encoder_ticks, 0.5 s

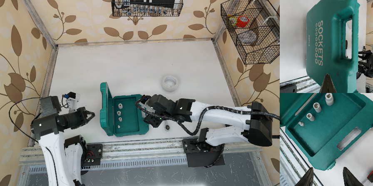R joints 65 69 44 -32 0 18, 129 -33 115, 22 49 -85, 75 -64 -17, 46. L joints 16 33 46 -82 43 -4, 123 223 200, 45 -58 -68, 3 -75 66, 0. Camera -175 31 917, 49 -3 -87, -6 -100 0
2782,2838,2546,1680,2045,2253,46,2232,2426,2571,1119,2539,1999,0

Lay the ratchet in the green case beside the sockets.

2836,2801,2517,1524,2247,2582,48,2232,2426,2571,1119,2539,1999,0
